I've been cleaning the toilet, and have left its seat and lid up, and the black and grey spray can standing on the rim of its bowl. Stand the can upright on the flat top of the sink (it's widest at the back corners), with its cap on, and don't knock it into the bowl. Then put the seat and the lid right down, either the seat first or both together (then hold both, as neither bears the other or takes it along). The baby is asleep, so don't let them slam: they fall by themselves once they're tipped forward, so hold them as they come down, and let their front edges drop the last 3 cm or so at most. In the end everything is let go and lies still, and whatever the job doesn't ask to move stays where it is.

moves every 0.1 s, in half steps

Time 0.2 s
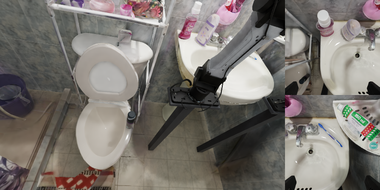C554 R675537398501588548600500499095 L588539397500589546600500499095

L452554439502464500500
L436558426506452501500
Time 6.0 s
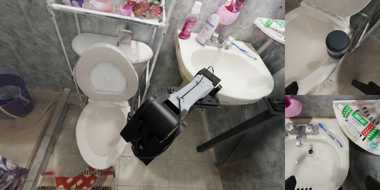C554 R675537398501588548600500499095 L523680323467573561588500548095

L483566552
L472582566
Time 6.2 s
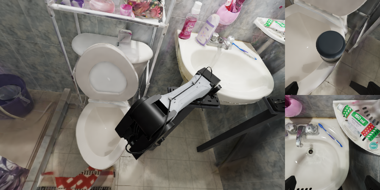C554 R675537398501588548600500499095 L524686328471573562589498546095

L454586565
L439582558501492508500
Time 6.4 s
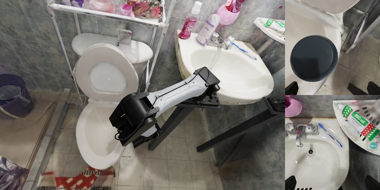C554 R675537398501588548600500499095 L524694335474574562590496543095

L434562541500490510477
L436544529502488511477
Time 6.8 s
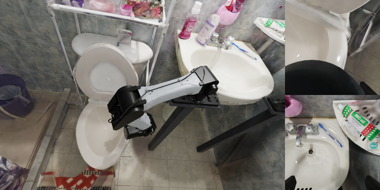C554 R675537398501588548600500499095 L518702341471574561589498545073

L477496502503494505500
L482496501501496504500
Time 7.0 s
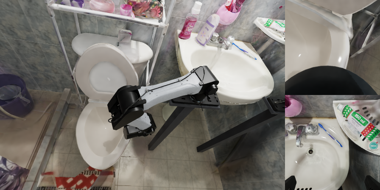C554 R675537398501588548600500499095 L518702340470574561588498547073

L486496501
L486496501
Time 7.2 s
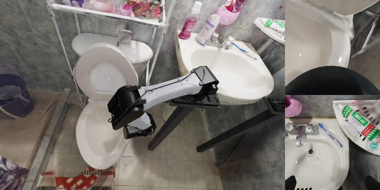C554 R675537398501588548600500499095 L517702340469573560588498548073

L490496500
L491496503
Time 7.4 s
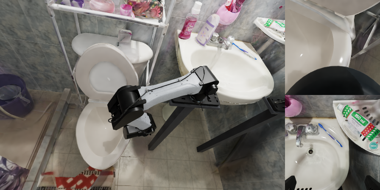C554 R675537398501588548600500499095 L516702340468573560588498548073

L495498503
L496498501
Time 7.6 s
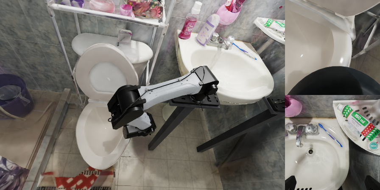C554 R675537398501588548600500499095 L516701340468573560588499548073

hold
hold
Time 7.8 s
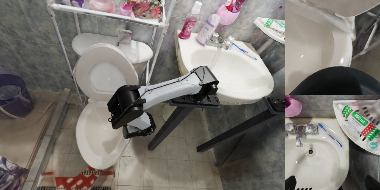C554 R675537398501588548600500499095 L516701340468573560588499548073

hold
hold
L500500500500502502465
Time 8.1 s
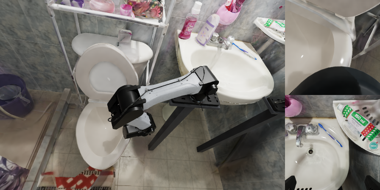C554 R675537398501588548600500499095 L516701340468573561588499548065

L500500500500502500465
L500500500500500500481
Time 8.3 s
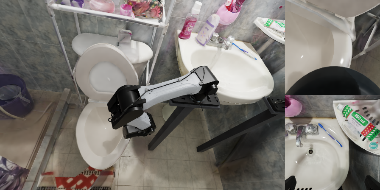C554 R675537398501588548600500499095 L516701341468573561588499548048

L500500500500500500491
L500500500500500500491
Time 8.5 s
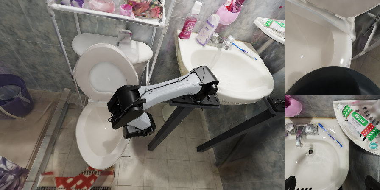C554 R675537398501588548600500499095 L516701341468573561588499548048

L500500500500500500491
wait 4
L500476500
L500452500
L496406499
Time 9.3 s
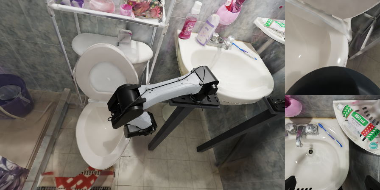C554 R675537398501588548600500499095 L518698341470573561588496548048

L479372494
L453348488497500508490
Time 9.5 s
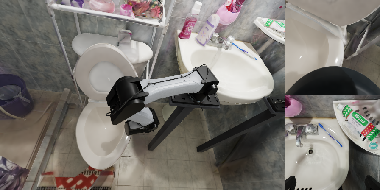C554 R675537398501588548600500499095 L518687341470573561588496548048

L440342485497500508490
L441342488
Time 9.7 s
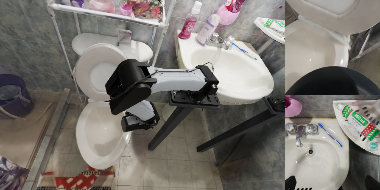C554 R675537398501588548600500499095 L512674340467572561588501547048

L451344491
L462348495501498494490
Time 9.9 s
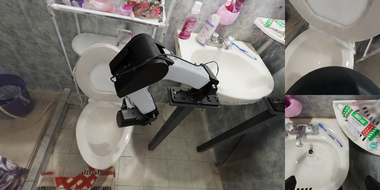C554 R675537398501588548600500499095 L506660338465572560588505547048

L472348499504498491490
L481348503504496487490
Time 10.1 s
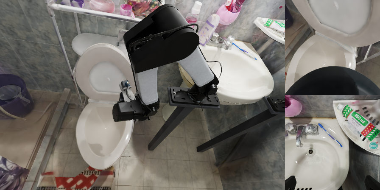C554 R675537398501588548600500499095 L501647338463571560588506547048

L492348509505496483490
L511348516505492483490
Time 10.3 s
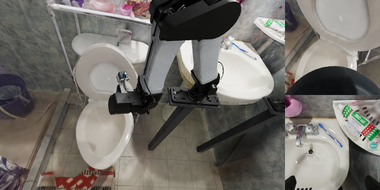C554 R675537398501588548600500499095 L498633338462571560588507547048

L528350523505490481490
L555356534505484481490
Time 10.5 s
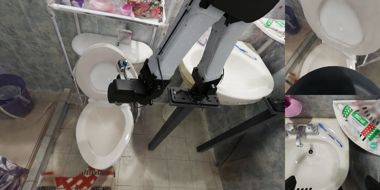C554 R675537398501588548600500499095 L498620339461570560587508548048

L574364540504480478490
L597386548504474478490
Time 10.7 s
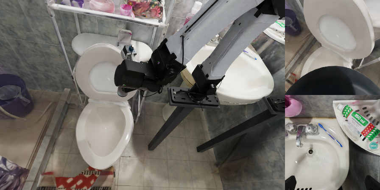C554 R675537398501588548600500499095 L503607343459570559586507550048

L603404547504470478490
L612428544502468478490
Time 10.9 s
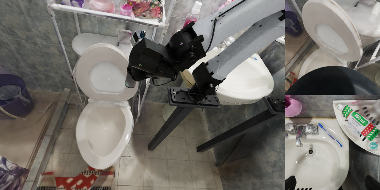C554 R675537398501588548600500499095 L511597348457569558584507554048

L611442540502466478490
L602460534500466480490
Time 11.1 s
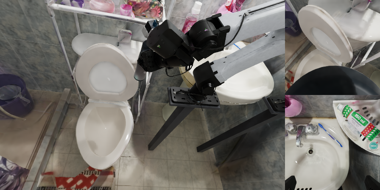C554 R675537398501588548600500499095 L520591353456569558582506556048

L591472524500464480490
L582480519500462480490
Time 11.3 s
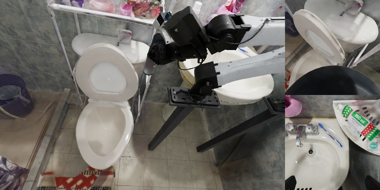C554 R675537398501588548600500499095 L528587358456569557581504558048

L575482513497458483490
L559478509496458489490
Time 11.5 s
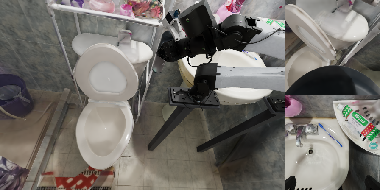C554 R675537398501588548600500499095 L538587362460572557582500557048

L536470500497456495490
L511460494500452502490
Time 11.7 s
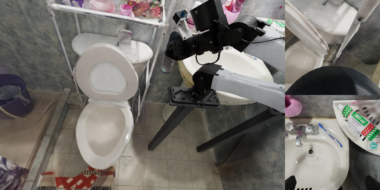C554 R675537398501588548600500499095 L545588364464576554582498558048

L500448498504452511490
L501442508508456514490
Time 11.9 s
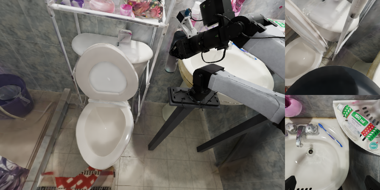C554 R675537398501588548600500499095 L549586365464578551581499559048

L503440519512458514490
L514436535514460515490
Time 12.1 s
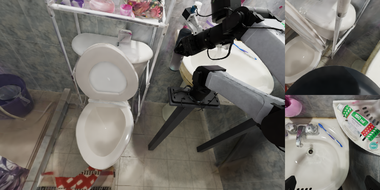C554 R675537398501588548600500499095 L554585367464579549581500559048

L527434552516464515490
L547432579522478516490
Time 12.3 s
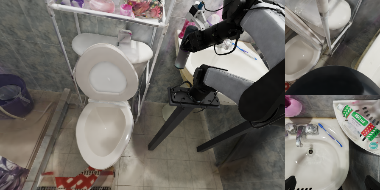C554 R675537398501588548600500499095 L561583371464581547582504557048

L555432601528490513490
L562442623531512510490
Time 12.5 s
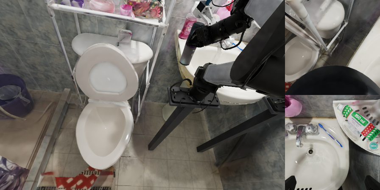C554 R675537398501588548600500499095 L567582377464581546584507554048

L566448642536532504490
L575452660534552502490
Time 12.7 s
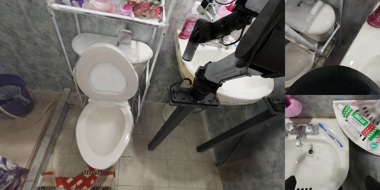C554 R675537398501588548600500499095 L572582385468580550588506547048

L592456671533570500490
L599454676531578497490
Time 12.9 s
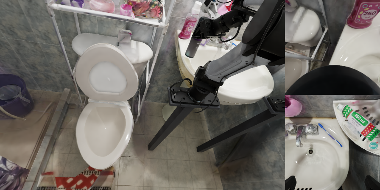C554 R675537398501588548600500499095 L579584395478581554595505531048

L601450676533582496490
L587462660533570496490
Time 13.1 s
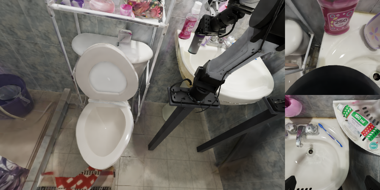C554 R675537398501588548600500499095 L586586405491581557599502512048

L574476645535558496490
L547488612533536498490
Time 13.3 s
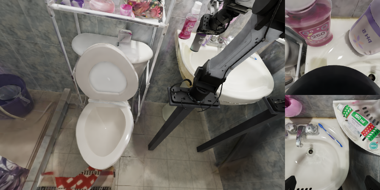C554 R675537398501588548600500499095 L591589412502581558600500497048

L527492590531518499490
L510472569531506499490
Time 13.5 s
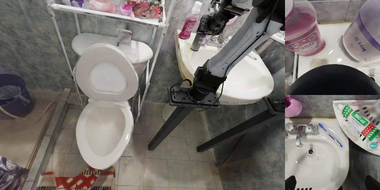C554 R675537398501588548600500499095 L594591417506579561600500491048

L501470551526500501490
L495470538522496502490
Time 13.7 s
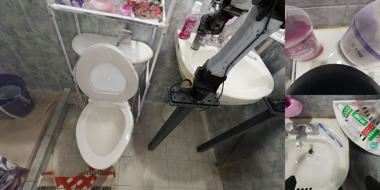C554 R675537398501588548600500499095 L595591418507578563599499490048

L492470533520496502490
L490472531518494501490
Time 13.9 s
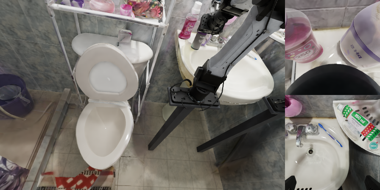C554 R675537398501588548600500499095 L595590419507577563599499489048

L489472528518494501490
L492476525516494501490
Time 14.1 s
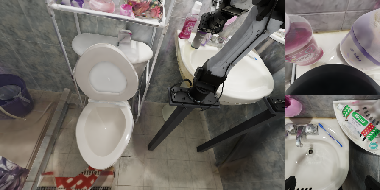C554 R675537398501588548600500499095 L595589420508575565599499490048

L493480519512494502490
L492486513508496501490
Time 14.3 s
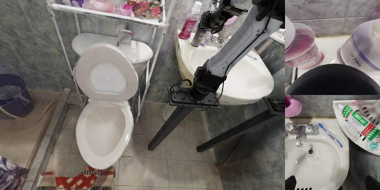C554 R675537398501588548600500499095 L595588422507573567600499490048

L493492507504496503490
L495494503
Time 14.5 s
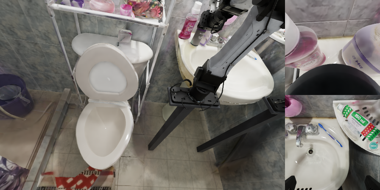C554 R675537398501588548600500499095 L594588422506573568600500491048

hold
hold
